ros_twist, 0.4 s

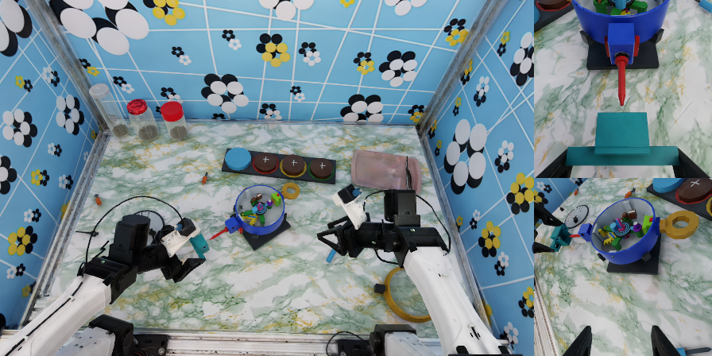R 247 -175 163, 33 74 -58, 69 -61 -39, 48. L 226 161 88, 45 -62 -64, -81 -59 -1, 79. Camera -93 -31 884, 56 1 -83, 2 -100 1

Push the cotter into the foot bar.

right_twist: {linear: {x: -0.030, y: 0.003, z: -0.105}, angular: {x: -0.42, y: 0.89, z: -0.77}}
right_gripper: {position: 0.040}
left_twist: {linear: {x: 0.000, y: 0.000, z: 0.000}, angular: {x: 0.00, y: 0.00, z: 0.00}}
left_gripper: {position: 0.038}
